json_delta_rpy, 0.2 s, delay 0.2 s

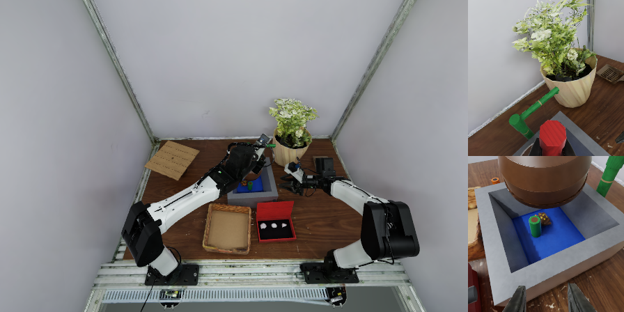R 337 -159 148, 33 82 -47, 93 -37 0, 40. L 372 -40 323, 80 -52 -30, -60 -76 -26, 17. Camera -121 62 873, 65 0 -76, -1 -100 -1

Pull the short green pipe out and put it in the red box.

{"right": {"grip": 0.43}, "left": {"position": {"x": 13.6, "y": 35.6, "z": 2.5}, "rotation": {"roll": 0.0, "pitch": -0.1, "yaw": 4.0}, "grip": 0.00}}
